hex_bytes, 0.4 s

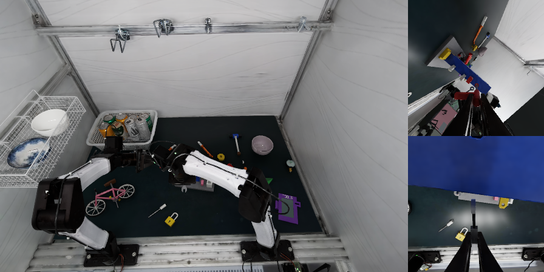R -86 725 377, 0 97 25, 100 0 -1, 10. L -216 717 477, 91 33 26, 10 -77 63, 12. Camera 879, 0 76 65, 100 1 0

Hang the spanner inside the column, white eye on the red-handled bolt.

85680D80E7F78207FDF15800800800800800800EC0
